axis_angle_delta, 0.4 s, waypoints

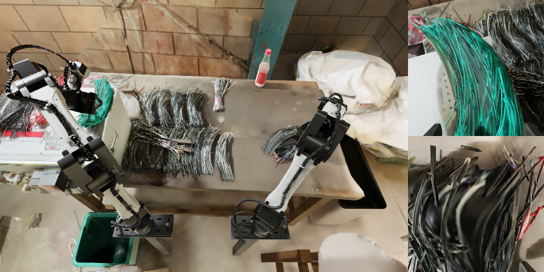R 368 -471 21, 4 1 -100, -85 -53 -4, 73. L 339 389 306, 66 -16 -74, -27 -96 -3, 71. Camera -187 -4 877, 56 0 -83, 1 -100 1

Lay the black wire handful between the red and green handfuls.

right position: -0.5 0.5 -0.7; rotation: 0.86 0.50 0.00 2.4; gripper: 6.4
left position: -2.1 -2.0 2.4; rotation: -0.85 0.43 -0.29 1.7; gripper: 7.2
